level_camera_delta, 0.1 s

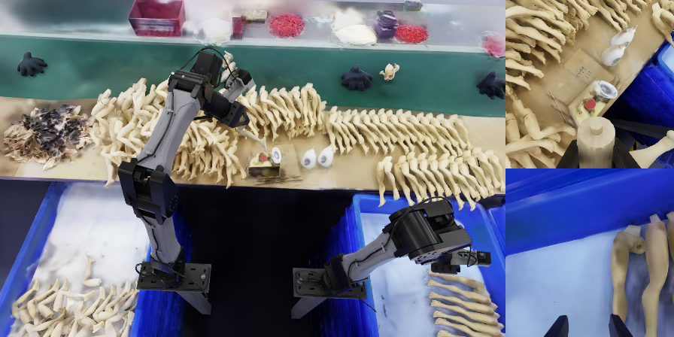R 630 953 247, 77 64 -5, -19 16 -97, 33. L -23 677 577, 59 77 24, 65 -28 -70, 23. Camera 951, 1 85 52, 100 -1 0

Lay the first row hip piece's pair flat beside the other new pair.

R498509491496503503501 L500500500500500500477
